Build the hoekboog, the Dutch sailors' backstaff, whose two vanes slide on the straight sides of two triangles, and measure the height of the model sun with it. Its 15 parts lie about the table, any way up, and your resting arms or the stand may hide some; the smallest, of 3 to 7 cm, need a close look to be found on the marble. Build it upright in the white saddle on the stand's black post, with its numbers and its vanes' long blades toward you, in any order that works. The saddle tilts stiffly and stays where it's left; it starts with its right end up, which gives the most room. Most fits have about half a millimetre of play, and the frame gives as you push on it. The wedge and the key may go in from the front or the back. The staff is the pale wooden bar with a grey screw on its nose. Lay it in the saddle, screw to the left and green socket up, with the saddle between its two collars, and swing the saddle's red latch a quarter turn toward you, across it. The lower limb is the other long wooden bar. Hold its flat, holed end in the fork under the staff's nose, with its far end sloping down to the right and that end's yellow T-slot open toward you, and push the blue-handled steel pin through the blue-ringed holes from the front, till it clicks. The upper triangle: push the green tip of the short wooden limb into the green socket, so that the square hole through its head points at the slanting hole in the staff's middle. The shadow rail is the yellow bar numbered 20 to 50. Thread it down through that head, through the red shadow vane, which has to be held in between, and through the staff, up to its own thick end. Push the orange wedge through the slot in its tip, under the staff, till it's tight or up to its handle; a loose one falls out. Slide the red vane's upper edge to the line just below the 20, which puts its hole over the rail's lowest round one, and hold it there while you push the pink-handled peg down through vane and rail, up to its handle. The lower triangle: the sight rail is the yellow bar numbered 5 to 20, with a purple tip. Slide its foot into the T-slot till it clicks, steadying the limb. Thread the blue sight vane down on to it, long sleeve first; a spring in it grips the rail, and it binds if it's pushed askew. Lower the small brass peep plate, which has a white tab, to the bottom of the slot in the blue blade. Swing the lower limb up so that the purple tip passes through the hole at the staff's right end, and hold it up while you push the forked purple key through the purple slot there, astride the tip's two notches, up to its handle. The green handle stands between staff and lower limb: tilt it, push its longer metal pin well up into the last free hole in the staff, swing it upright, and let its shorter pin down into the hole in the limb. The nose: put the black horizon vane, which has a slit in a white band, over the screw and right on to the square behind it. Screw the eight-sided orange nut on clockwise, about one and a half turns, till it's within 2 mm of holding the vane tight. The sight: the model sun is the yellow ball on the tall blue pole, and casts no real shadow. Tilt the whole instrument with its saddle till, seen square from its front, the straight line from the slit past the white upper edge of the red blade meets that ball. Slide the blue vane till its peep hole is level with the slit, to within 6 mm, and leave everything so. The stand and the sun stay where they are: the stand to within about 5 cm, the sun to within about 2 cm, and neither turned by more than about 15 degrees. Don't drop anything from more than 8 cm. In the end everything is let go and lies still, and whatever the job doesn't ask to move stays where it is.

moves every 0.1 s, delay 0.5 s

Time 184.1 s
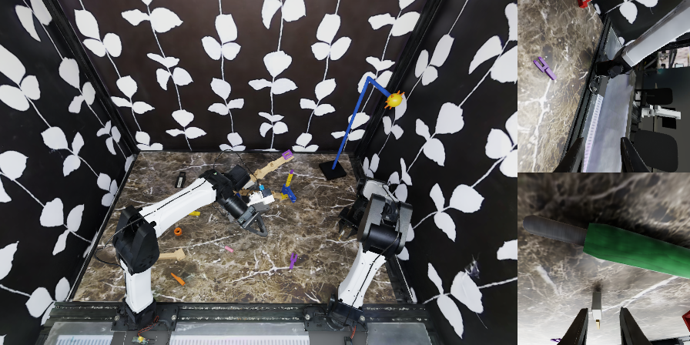C550 R588717354482596478577499436030 L506669332571547448521415451033

R500499506505500496500
R499501503504500497500
R498502501502500498500
R498502501
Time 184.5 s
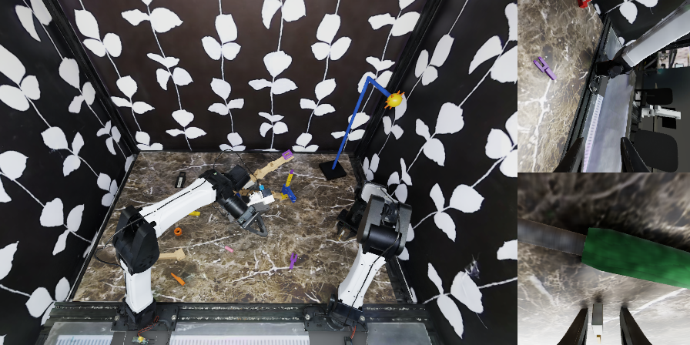C550 R587720354483596480576500435030 L506669332571547448521415451033

R498502501
R498502501
R498502501
R498502501
